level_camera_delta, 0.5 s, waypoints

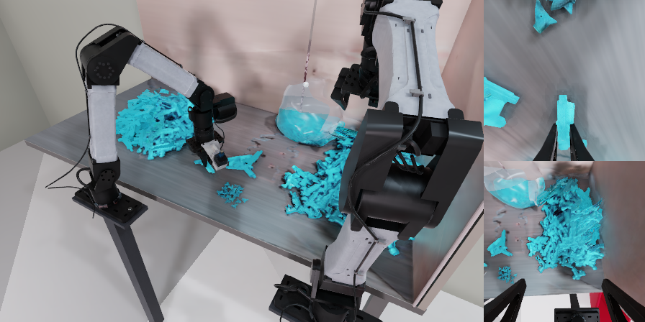R 261 285 535, 26 87 43, 85 1 -52, 95. L -111 581 737, 1 100 1, -85 2 -52, 16. Camera 602, 0 62 79, 100 0 0

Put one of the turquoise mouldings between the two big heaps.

R500500500 L497506499500499502493
